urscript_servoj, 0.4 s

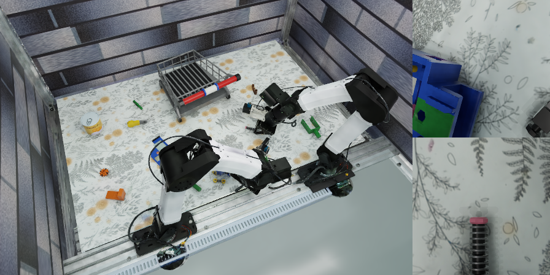R joints 26 79 32 -16 -6 -21, 252 -161 17, 35 29 -89, 74 -67 6, 30. L joints -93 100 59 -46 -37 -38, 87 0 45, 60 -6 -80, -66 -59 -46, 93. Camera -344 303 955, 55 -22 -81, -38 -92 0
servoj([0.4601, 1.3832, 0.5577, -0.2773, -0.1040, -0.3682]) # right
rq_move(174) # right
servoj([-1.6216, 1.7535, 1.0299, -0.8072, -0.6444, -0.6556]) # left
rq_move(2) # left

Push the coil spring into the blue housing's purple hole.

servoj([0.4626, 1.3895, 0.5592, -0.2669, -0.1032, -0.3666]) # right
rq_move(171) # right
rq_move(0) # left
